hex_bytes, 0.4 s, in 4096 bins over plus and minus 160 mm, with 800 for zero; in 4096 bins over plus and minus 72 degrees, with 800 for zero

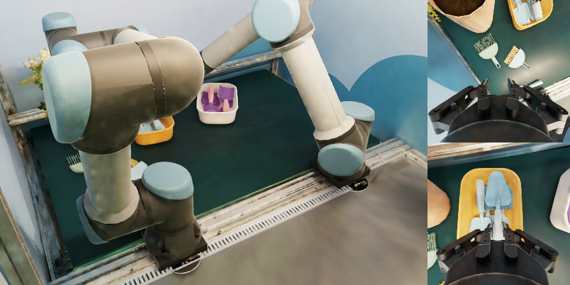R -216 755 1181, -11 94 33, 95 0 32, 21. L -372 590 897, 0 100 0, 100 0 -1, 46. Camera 830, 0 59 80, 100 0 0

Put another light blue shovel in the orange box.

8388037428068027F68EC80080080080080080074F
